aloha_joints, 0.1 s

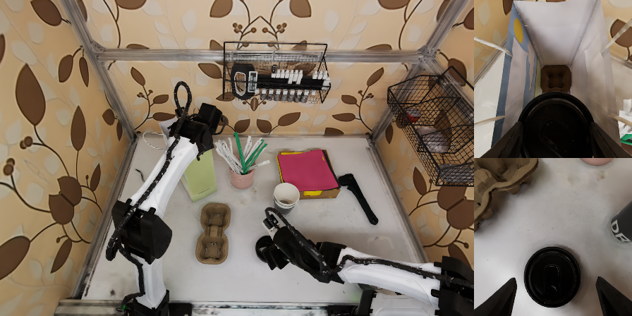R joints 60 75 36 -13 15 17, 200 -46 82, 52 40 -76, 61 -79 1, 85. L joints -22 111 118 -72 -31 -45, 454 227 261, 54 35 -77, 53 -85 -1, 68. Camera -90 65 887, 62 1 -78, 1 -100 0
[-0.377, 1.932, 2.060, -1.251, -0.543, -0.790, 0.72, 1.042, 1.301, 0.625, -0.226, 0.256, 0.296, 0.90]

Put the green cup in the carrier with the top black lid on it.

[-0.377, 1.932, 2.060, -1.251, -0.543, -0.790, 0.70, 1.042, 1.323, 0.617, -0.197, 0.252, 0.293, 0.89]
